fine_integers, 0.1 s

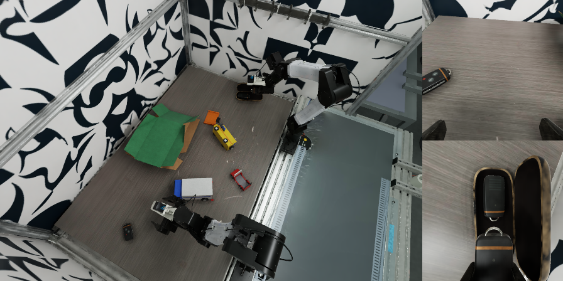R 252 -456 90, 43 -8 -90, 36 -90 25, 31. L 385 313 77, 90 6 -42, 8 -100 3, 93. Camera 127 384 944, 22 -45 -87, -90 -44 0
25156,-45610,9013,28331,6194,6131,3103,38460,31311,7748,-26292,-1257,-16782,9255

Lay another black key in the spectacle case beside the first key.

25326,-45635,9035,28318,6223,6247,1671,38460,31310,7749,-26293,-1258,-16781,9260
